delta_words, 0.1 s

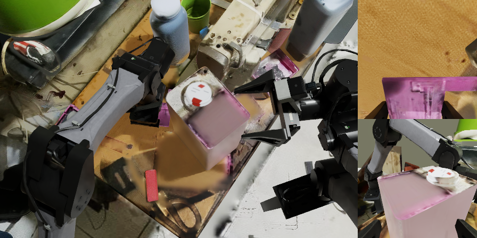R 86 636 211, -99 0 -10, -10 -1 99, 89. L -126 840 285, -4 100 1, 15 -1 99, 63. Camera 853, -6 95 30, 100 6 0

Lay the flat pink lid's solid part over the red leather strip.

R open 1 L right 4 down 1 near 4 tipnear 2 tipright 2 close 11
